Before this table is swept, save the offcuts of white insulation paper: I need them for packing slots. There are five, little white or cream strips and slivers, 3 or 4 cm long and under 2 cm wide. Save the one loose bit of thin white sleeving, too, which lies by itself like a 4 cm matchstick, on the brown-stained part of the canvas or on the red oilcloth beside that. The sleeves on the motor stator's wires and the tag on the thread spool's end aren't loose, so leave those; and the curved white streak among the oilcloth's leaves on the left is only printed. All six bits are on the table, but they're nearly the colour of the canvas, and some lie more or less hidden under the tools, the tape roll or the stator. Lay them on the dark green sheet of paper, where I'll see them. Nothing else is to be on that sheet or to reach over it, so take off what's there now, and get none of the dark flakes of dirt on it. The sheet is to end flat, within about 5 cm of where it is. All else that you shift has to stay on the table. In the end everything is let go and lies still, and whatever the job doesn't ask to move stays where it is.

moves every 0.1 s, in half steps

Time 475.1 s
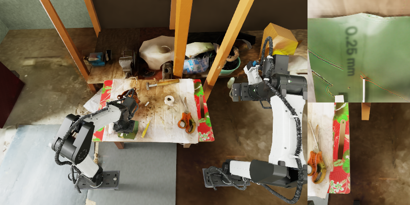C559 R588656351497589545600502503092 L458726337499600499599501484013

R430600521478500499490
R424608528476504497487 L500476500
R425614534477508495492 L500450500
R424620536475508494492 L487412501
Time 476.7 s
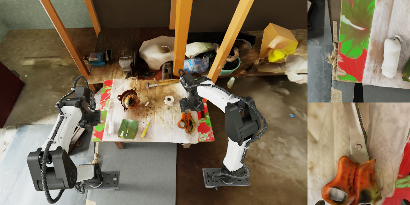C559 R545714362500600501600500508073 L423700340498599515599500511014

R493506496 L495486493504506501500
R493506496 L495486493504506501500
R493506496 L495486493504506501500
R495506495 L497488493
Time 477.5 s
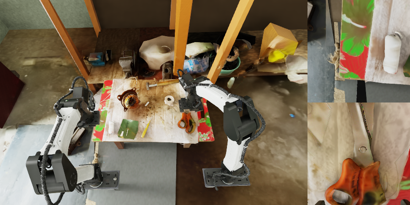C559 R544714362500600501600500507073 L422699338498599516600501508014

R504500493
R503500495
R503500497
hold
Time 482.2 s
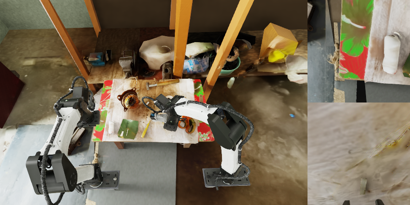C559 R519724343500600500529500596025 L422699339498599517600500508014

R499542504
R502542502
R502536502
R502530500
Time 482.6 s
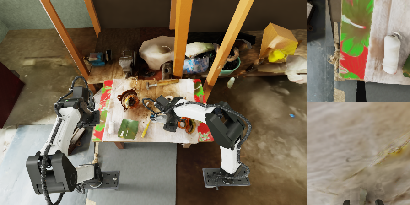C559 R519727343499600501529500596025 L422699339498599517600500508014

R502524500497500497495
R502522500497500497495
R504522499497500497494
R504520499497500495494
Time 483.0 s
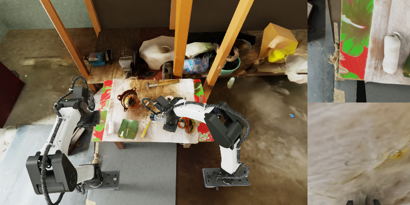C559 R519728343499600500529500596017 L422699339498599517600500508014

R504518499497500497494
R504512499498500498494
R502510498498500498495
R504510499498500498495
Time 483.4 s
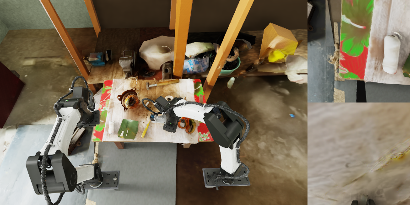C559 R519729343499600500529500596008 L422699339498599517600500508014

R504512499498500498495
R504512499498500498495
R504510499
R505510497
R504510499
R504510499498500498507
R504510499
R504510499
R504510499
R505510497
R505510497
R505510497
R505510497
R505510497
R505510497
R505510497
R505510497
R505510497
R505496497
R505482497
R504456499
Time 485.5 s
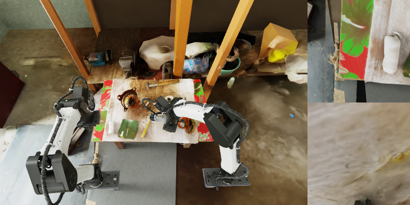C559 R519729343499600500529500596005 L422699339498599517600500508014

R504432499
R504420501
R502414500
R505428497
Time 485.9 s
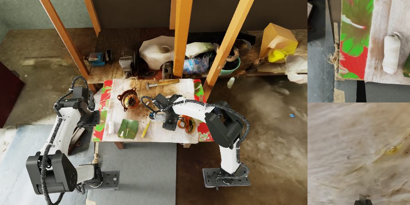C559 R518724343501600498529502596005 L422699339498599517600500508014

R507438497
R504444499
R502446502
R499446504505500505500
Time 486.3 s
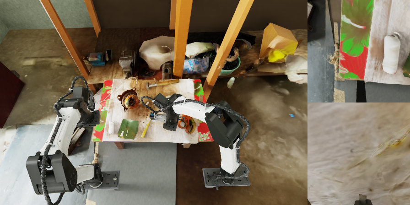C559 R519723342503600496529503596005 L422699339498599517600500508014

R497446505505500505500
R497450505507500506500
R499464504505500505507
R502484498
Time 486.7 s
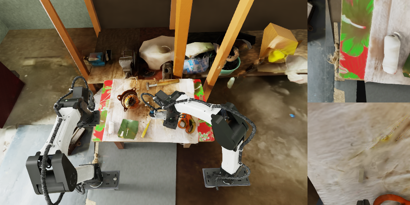C559 R519717343500600499529501596000 L422699339498599517600500508014

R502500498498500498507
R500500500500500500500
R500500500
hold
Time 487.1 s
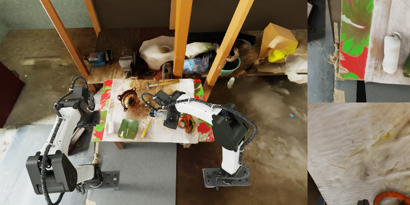C559 R519716342500600499529501596000 L422699339498599517600500508014

hold
R504498501500508500524
R508496500500518500524
R506498499500516500513
R504502499500514500500
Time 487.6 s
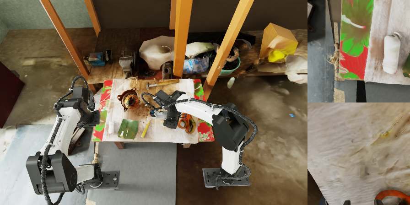C559 R519716342500600499531501595024 L422699339498599517600500508014

R504520499500510500500
R504534499500508500500
R504552499500508500500
R501562504502508502500
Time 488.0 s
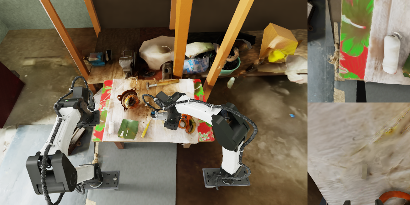C559 R520718341501600498532502595024 L422699339498599517600500508014

R496562507502508502500
R494560509502508502500
R494558509502508500500
R499562506500508500500
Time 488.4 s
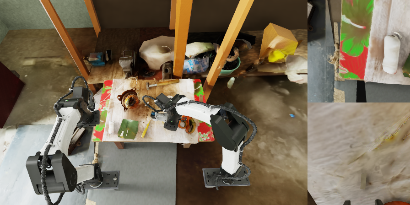C559 R520722342499600500533500595024 L422699339498599517600500508014

R502564502498506498500
R502562502498506498500
R502554502498506498500
R502546502498506498500
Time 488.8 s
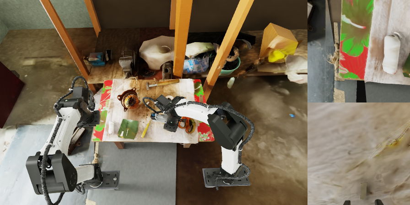C559 R519725342499600500533500595024 L422699339498599517600500508014

R502542500497506497495
R504542501497506497495
R504542499497506497494
R504540499497506497494
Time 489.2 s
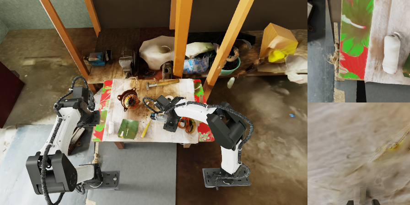C559 R519727342499600500533500594017 L422699339498599517600500508014

R504534499497506497494
R502520500498504498495
R502510502500504500495
R502510500498502500495
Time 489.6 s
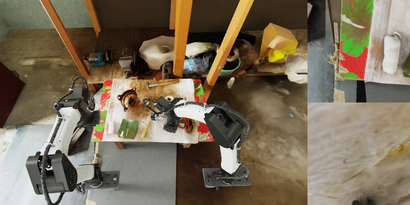C559 R520729342500600500535500594007 L422699339498599517600500508014

R500510498498502500495
R502510498498502500495
R502510498
R502510498
R502510498
R503496497498500500507
R503484497
R502458498
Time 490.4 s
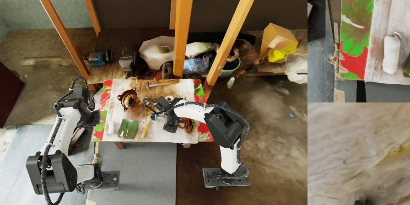C559 R520729342500600500535500594005 L422699339498599517600500508014

R502434498
R500422500
R500416500
R503430497
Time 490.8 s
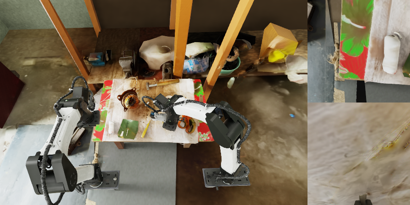C559 R519724343501600499535501594005 L422699339498599517600500508014

R506442493
R505452495
R502454498
R500454500
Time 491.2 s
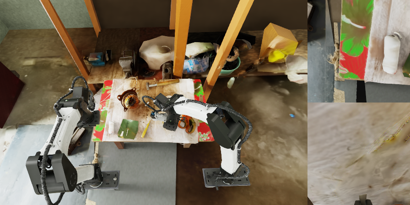C559 R520723342502600497535502594005 L422699339498599517600500508014

R500454500
R498460502
R500474502
R500492500
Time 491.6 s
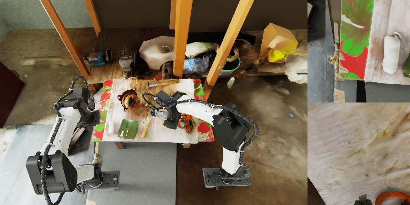C559 R520717343500600500535500594005 L422699339498599517600500508014

R502504498
R500506498
R500506500
R500506502
R500506500
R500506500
R500504500
R500504500
R500504500
R500504500
R470504504502500502500
R441504507503500507500
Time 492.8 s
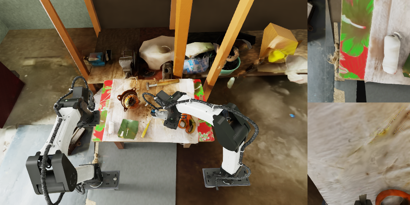C559 R519716343499600500535500594005 L422699339498599517600500508014

R392502514505500513500
R357506515506500518500
R338510510505502522500
R331510511505504524500
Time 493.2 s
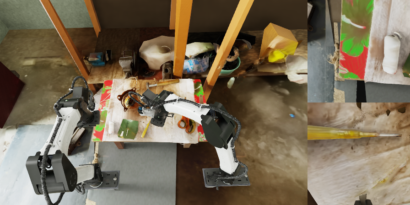C559 R499715347492600505534498594005 L422699339498599517600500508014

R331510513504504526500
R333510513504504526500
R344512508503504523500
R354512504501504521500
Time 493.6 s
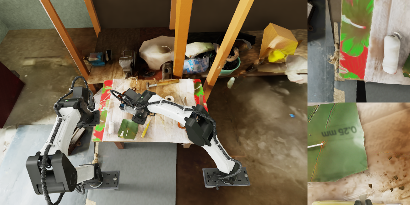C559 R473715352478597511535497594005 L422699339498599517600500508014

R386520497499502514500
R416530489494502507500
R459546482490502498500
R480556479489502493500
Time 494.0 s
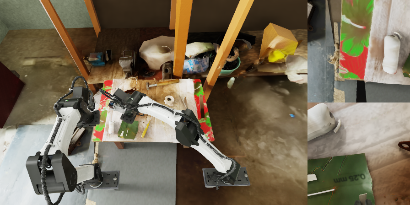C559 R460716354473595513536497593005 L422699339498599517600500508014

R495558478490500491500
R492552480491500494500
R488546481494500499500
R486544482
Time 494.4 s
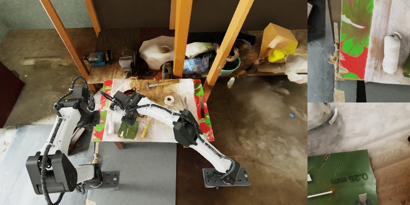C559 R462721353477597511536498593005 L422699339498599517600500508014

R485542484
R481532485
R478524489
R478524487
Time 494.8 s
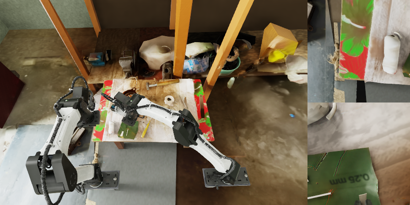C559 R462722352477597510537499593005 L422699339498599517600500508014

R480524487
R481524485
R483524486
R488522489
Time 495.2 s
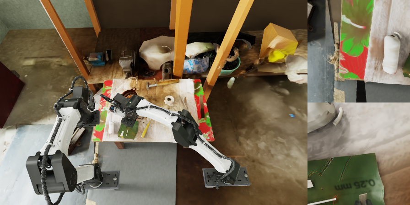C559 R460724351476596510536499593005 L422699339498599517600500508014

R495516495
R500510500
hold
hold
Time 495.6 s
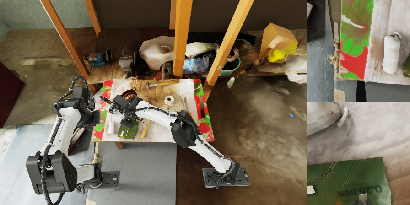C559 R460725350476597509536500593005 L422699339498599517600500508014

hold
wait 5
R502498500500500500514
R502498500500500500513
R502498500500500500508
